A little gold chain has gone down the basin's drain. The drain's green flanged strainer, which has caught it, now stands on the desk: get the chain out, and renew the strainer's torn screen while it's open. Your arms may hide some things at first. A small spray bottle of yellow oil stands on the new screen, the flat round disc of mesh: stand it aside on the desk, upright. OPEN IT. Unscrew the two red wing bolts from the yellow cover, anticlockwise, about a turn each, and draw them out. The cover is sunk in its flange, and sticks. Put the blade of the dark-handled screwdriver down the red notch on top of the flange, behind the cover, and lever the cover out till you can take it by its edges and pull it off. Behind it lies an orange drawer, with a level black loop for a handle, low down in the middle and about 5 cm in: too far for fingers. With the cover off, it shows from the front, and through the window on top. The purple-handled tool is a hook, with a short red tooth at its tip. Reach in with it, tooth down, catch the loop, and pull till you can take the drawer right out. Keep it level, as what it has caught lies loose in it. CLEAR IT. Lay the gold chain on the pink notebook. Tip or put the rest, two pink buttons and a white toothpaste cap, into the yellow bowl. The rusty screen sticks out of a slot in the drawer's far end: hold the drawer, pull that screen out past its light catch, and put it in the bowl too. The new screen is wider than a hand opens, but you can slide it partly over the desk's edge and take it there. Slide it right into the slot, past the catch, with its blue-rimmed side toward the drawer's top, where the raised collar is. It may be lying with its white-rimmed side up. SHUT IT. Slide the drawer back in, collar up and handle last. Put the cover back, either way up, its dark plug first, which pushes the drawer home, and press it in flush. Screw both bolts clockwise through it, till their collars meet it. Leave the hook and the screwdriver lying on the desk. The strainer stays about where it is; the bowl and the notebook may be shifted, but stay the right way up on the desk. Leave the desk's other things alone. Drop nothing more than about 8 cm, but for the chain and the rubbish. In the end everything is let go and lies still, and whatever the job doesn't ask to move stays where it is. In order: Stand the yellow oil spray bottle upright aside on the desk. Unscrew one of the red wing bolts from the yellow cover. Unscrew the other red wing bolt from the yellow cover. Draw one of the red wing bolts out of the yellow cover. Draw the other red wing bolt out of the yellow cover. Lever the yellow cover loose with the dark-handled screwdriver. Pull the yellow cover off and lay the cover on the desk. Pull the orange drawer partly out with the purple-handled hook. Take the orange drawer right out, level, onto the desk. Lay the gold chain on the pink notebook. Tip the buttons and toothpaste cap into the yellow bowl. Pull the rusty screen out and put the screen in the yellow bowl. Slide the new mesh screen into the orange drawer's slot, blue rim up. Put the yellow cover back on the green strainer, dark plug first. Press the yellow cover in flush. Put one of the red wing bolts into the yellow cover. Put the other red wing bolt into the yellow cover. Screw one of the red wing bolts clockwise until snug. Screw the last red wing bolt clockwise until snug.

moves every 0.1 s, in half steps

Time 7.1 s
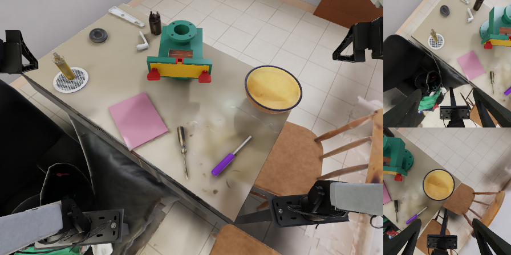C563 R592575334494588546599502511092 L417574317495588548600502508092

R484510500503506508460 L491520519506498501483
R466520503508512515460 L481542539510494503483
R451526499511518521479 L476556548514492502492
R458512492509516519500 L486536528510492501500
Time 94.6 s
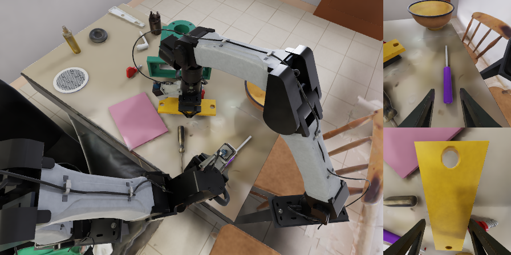C563 R503642341499600497502503600077 L527637290560558556568500427047

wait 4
R501468504 L505512505
R501438508 L511524509
R491410519507500507500 L514536512
R484424527510500511500 L511530509498500502500
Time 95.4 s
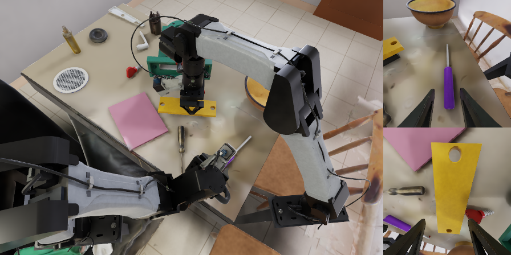C563 R505634341501600496502504600077 L527641292559558557569500428047

R497442523513506520500 L520532511500498500500
R511450521517512532500 L530536516
R528454514515516538494 L529534516
R534448511516518542494 L527518516
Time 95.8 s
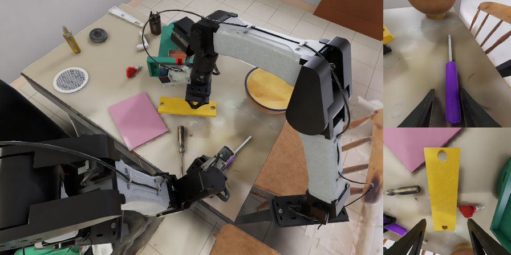C563 R508630344487599504507497600073 L528650294557559557570501429047

R532456510514520544500 L530496510
R533470503510520543500 L525494507
R533474502508520543500 L523494503
R531470502510520543500 L520494501
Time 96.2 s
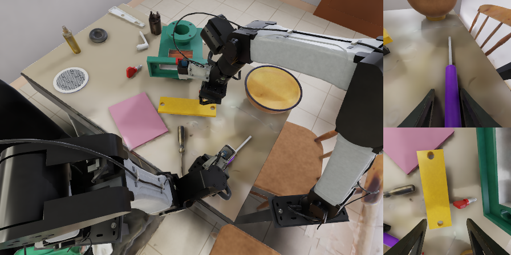C563 R515629346467593514518492598072 L530650295557558558571501429047

R529462502510522545500 L518494501
R529460502511522547500 L518494501
R529462504511522547500 L518494501498502498460
R531464504509520547500 L514494500498502498460
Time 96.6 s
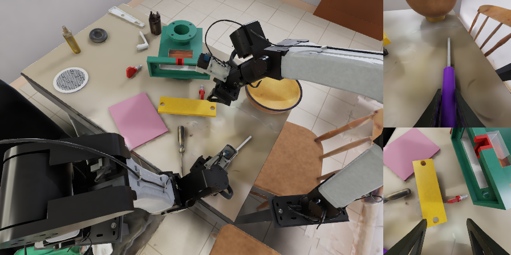C563 R521626348448581527532488594072 L531650295558558558571501429023

R524468501506516542500 L510464499500502498476
R518468499505514536500 L506434499499502496480
R514468500505512534500 L504406499501500494480
R508470499504510528500 L510404501502500488480
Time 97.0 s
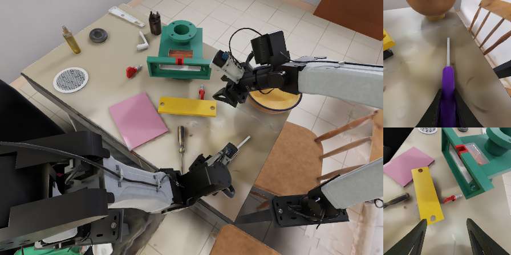C563 R526624349438570535540490591072 L530645295555561557570503429021

R514470502504512530500 L508394515506494485490
R517470504507512533500 L493396525506488487490
R519470503506514531500 L484400530507486489490
R520470501505514534500 L475412550506478487490
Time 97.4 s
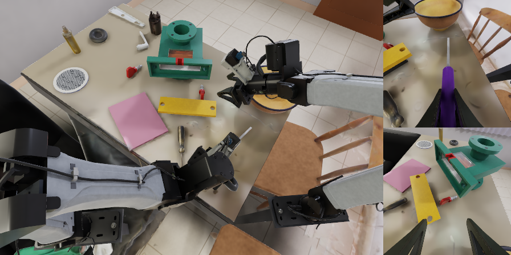C563 R529622350431559543547491588072 L528635298553561559572503431021

R521468503507514537500 L462432564504472487490
R521472503505512534500 L460450562505472489490
R520476499500512532500 L454456563505470489490
R520474501503512534500 L453454565505470489490
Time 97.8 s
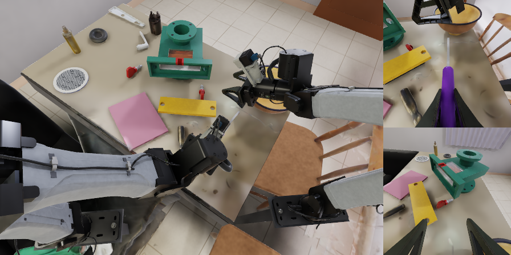C563 R533620352426544551555494583072 L521632307545561565581503441021

R523472503505512534500 L449454568505468489490
R514478500499508524500 L447452568504466487490
R504484497496504515500 L449450570506466487490
R498484498497502508500 L449448570506466487490
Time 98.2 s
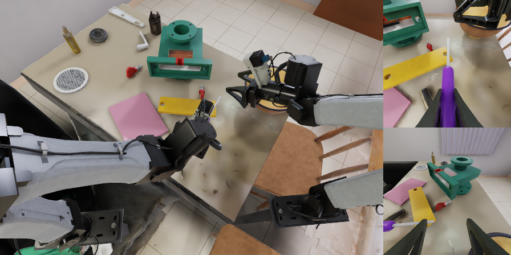C563 R536619352425537555558499581072 L511631318534562571589503455021

R498482500499502506500 L453450567509468489490
R498482502501502506500 L460452562509472489490
R498482502501500506500 L467456553509476491490
R498484502 L474462544507478491490
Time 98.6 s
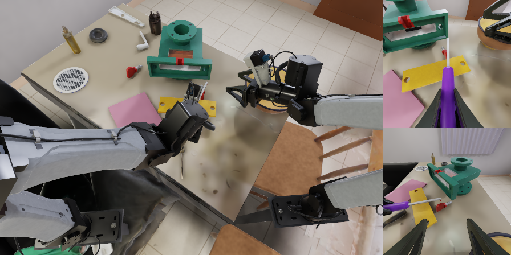C563 R536619351424536555559501581072 L505628327526560576594502467021

R498486502 L484470529505484493490
R500490502 L492476527505488493490
R501492504 L496482527503490495490
R501496504 L496488527503490495490
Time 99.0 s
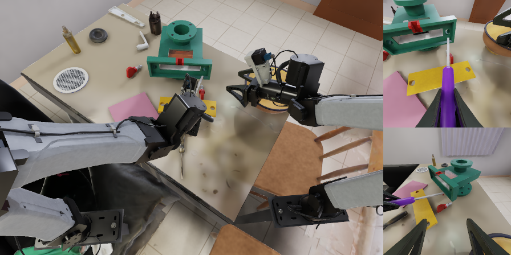C563 R536617351424535555559501581072 L503627331523559577596501471021

R500498502 L497488525503490495490
R500498502 L499490522503492495490
R498498502 L499486524503492495490
L499486524505492495490
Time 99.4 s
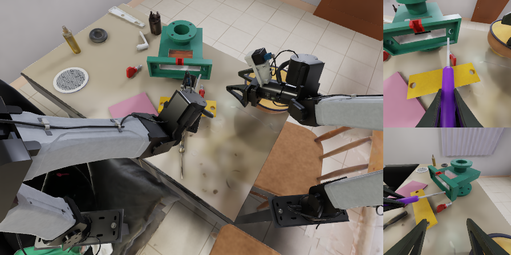C563 R536617351424535555559501581072 L502628334520560578596502473021

L501484520505492495490
L502484514505494495490
L501482510505494495490
L501480510505494495490
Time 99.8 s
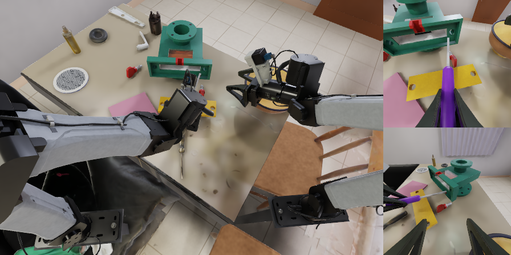C563 R536617352424535555559501581072 L503629335520560578597502474021

L501480510505494495490
L501480510505494495490
L501484506503496495490
L499490504
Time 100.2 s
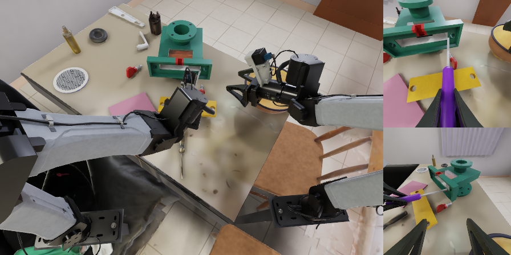C563 R536617352424535555559501581072 L503627335519558579597501476021

L500492502
L500494502
L500494500
L500494500
L500496500
L500496500
L500496500
L500496500
L500496500
L502496500
L502496500
L502496500
L502496500
L484496512500494500490
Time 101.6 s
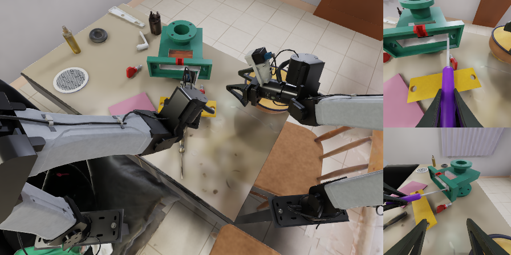C563 R536617352424534555559501581072 L502627336519558579597500477021

L471496522500490500490
L467496523500490500490
L480498513500494500490
L492500503
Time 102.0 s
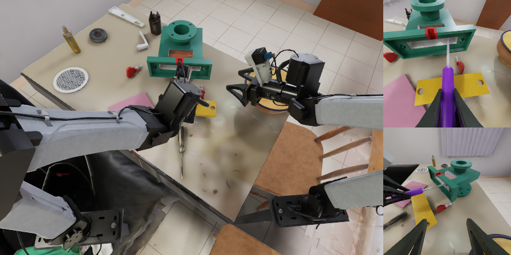C563 R536617352424534555559501581072 L498626339515558580598500481021

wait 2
L501498510502498498490
L504496518504498497490
L507496521506496497490
L507500523
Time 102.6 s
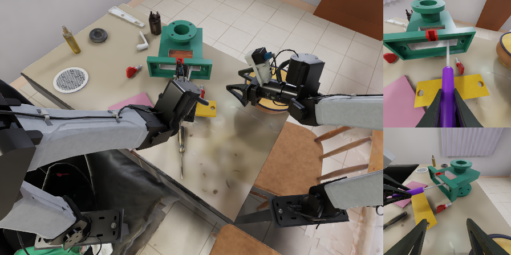C563 R536617352424534555559501581072 L499626340516557581598499482021

L506502527504496499490
L504502530504494499490
L504502526504494501490
L499504522503496504490
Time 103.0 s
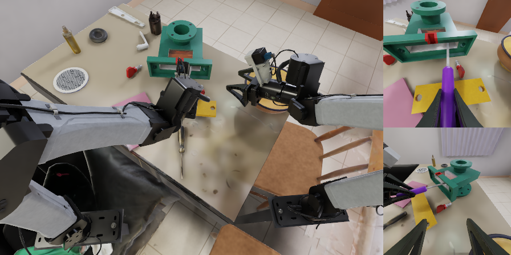C563 R536617352424534555559501581072 L499626343515556581598498483021

L493506519501496506490
L492506517
L496506515
L498506512
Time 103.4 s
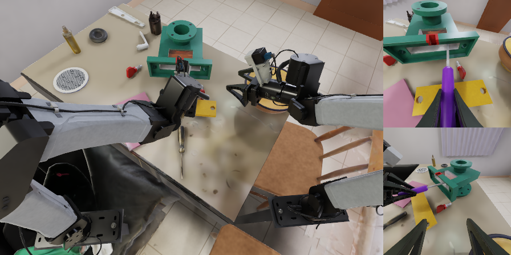C563 R536617352424534555559501581072 L499626344515556581599498483021

L497506510
L497506510
L497506510
L497506508
L497506505
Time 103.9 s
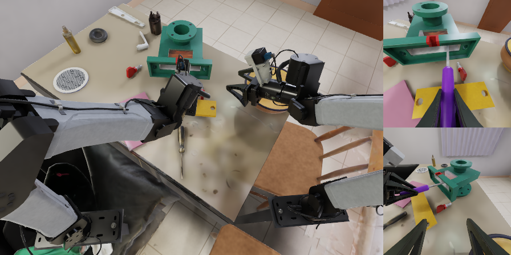C563 R536617352424534555559501581072 L499626345513556582599500484021

L496506501
L498506500
L500504498
L500504498
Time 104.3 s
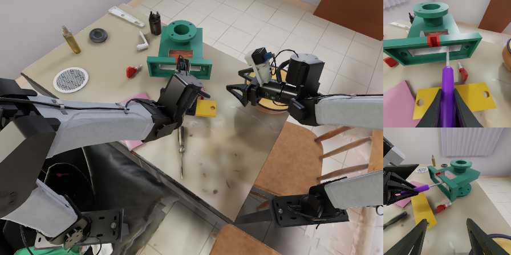C563 R536617352424534555559501581072 L498626346512555582599501485021

L500504498
L500504498
L500504498
L500504498
L500504498
L500504498
L500504498
L483504508498496500490
L468504519498492500490
L455504524498488500490
L455504524498488500490
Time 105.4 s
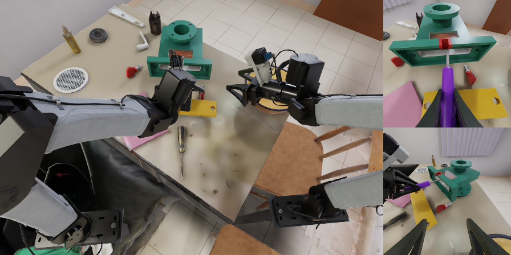C563 R536617352424534555559501581072 L493626349508555583600501491021

L474510514496494501490
L490518503
L501526496494502503490
L501530496492502503490
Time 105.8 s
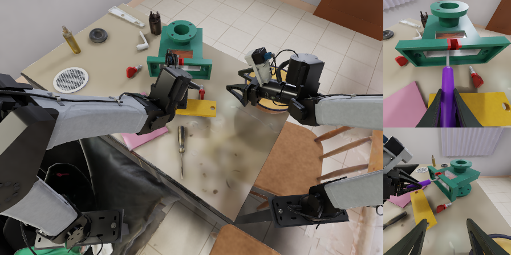C563 R536617352424534555559501581072 L490628351505556582600501493021

L500522472495500505490
L501510447500500502490
L499508432
L499508423
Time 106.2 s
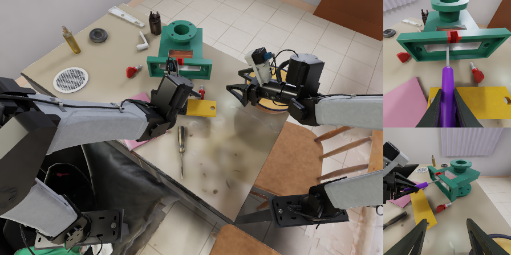C563 R536617352424534555559501581072 L490629346503556583600503494021

L500508427
L498508430500500498490
L496510428
L495512424
